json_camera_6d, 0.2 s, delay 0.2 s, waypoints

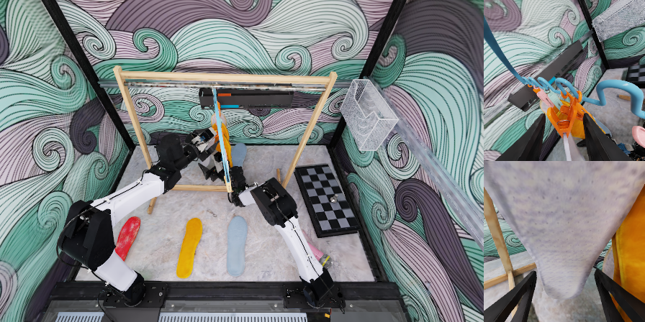R -155 -7 959, -73 -61 31, 68 -57 46, 80. L -108 -95 794, 62 -58 53, 64 76 8, 52. Camera 877, -1 -65 -76
{"right": {"position": [-0.155, -0.007, 0.959], "rotation": [0.105, -0.547, -0.830, 0.677, -0.572, 0.463], "gripper": 0.080}, "left": {"position": [-0.108, -0.095, 0.794], "rotation": [0.449, -0.292, -0.845, 0.644, 0.760, 0.080], "gripper": 0.052}}

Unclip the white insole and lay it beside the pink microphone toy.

{"right": {"position": [-0.160, -0.009, 0.964], "rotation": [0.096, -0.550, -0.829, 0.681, -0.572, 0.458], "gripper": 0.080}, "left": {"position": [-0.105, -0.098, 0.796], "rotation": [0.439, -0.300, -0.847, 0.651, 0.756, 0.070], "gripper": 0.053}}
